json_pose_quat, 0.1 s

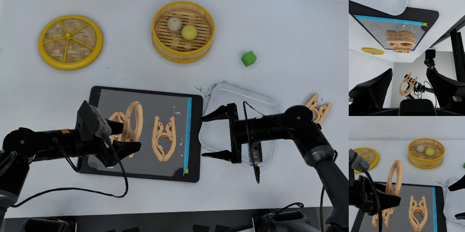R 212 -98 180, 3 87 -50, -100 1 -4, 84. L 197 90 240, 23 -84 -49, 76 47 -45, 63. Camera 3 26 901, 34 -6 -94, -3 -100 5
{"right": {"position": [0.212, -0.098, 0.180], "rotation": [0.367, -0.617, 0.608, 0.339], "gripper": 0.084}, "left": {"position": [0.197, 0.090, 0.240], "rotation": [0.305, 0.322, 0.800, -0.404], "gripper": 0.063}}

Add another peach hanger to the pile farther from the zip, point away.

{"right": {"position": [0.223, -0.125, 0.152], "rotation": [0.336, -0.658, 0.603, 0.301], "gripper": 0.086}, "left": {"position": [0.207, 0.102, 0.226], "rotation": [0.271, 0.299, 0.835, -0.373], "gripper": 0.057}}
